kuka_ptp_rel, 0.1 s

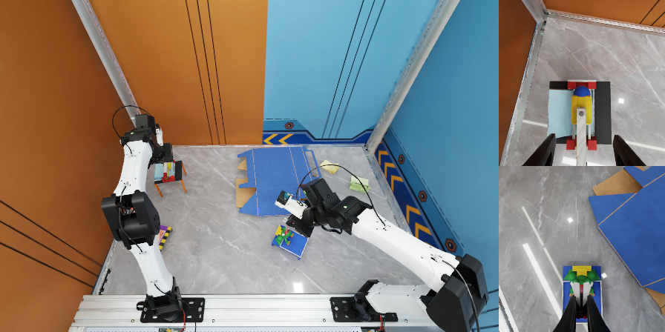R joints 37 72 59 -43 -14 -18, 230 -80 159, 27 50 -82, 87 -50 -1, 12. L joints 11 114 115 -60 1 1, 486 398 203, 49 8 -87, 16 -99 0, 55. Camera -135 49 875, 65 1 -76, 0 -100 -1

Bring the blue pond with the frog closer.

R: PTP_REL {A1 -0.11, A2 0.08, A3 0.03, A4 0.07, A5 -0.06, A6 -0.09}
R: GRIP(0.0)
L: GRIP(55.7)
